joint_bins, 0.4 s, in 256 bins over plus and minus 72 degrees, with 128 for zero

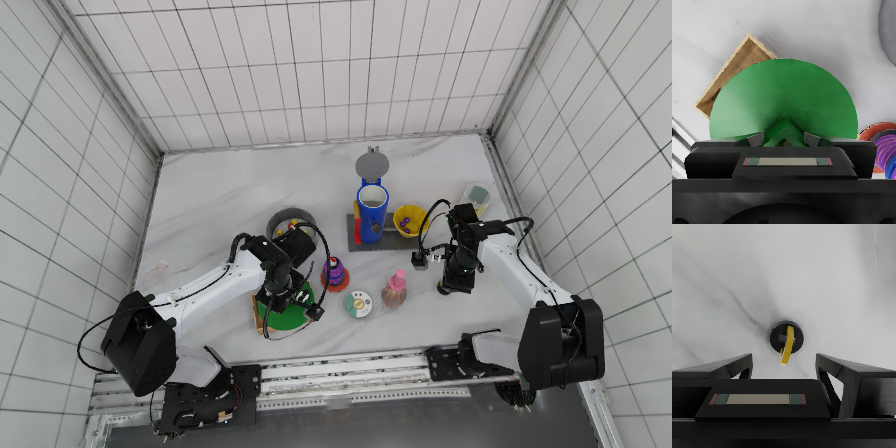R joints 5 73 46 -61 0 -68, 196 -288 69, 3 0 -100, -96 29 -3, 60. L joints -45 84 58 -65 0 82, 168 135 88, 0 1 -100, 79 -61 0, 39. Camera -121 13 933, 50 -2 -86, -7 -100 -2

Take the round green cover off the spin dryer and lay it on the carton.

128 128 128 128 128 128 162 128 128 128 128 128 128 61
